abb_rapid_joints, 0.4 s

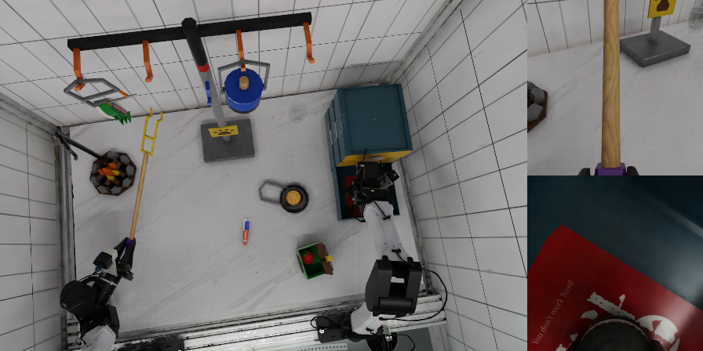R joints -12 115 77 -41 13 50, 390 -423 26, 13 -26 -96, -89 -46 1, 42. L joints 23 78 20 34 50 18, 336 305 135, 83 -49 -27, -50 -86 2, 20. Camera 283 -74 1164, 19 -3 -98, -14 -99 0
T_ROB_R: MoveAbsJ [-11.5,114.8,76.5,-40.7,13.5,50.2], vmax, fine, tool0;
T_ROB_R: g_MoveTo 41.7;
T_ROB_L: MoveAbsJ [23.3,78.1,19.7,33.8,50.4,18.4], vmax, fine, tool0;
T_ROB_L: g_MoveTo 19.9;

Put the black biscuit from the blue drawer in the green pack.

T_ROB_R: MoveAbsJ [-11.5,114.9,77.0,-40.9,13.5,50.3], vmax, fine, tool0;
T_ROB_R: g_MoveTo 39.8;
T_ROB_L: g_MoveTo 9.1;
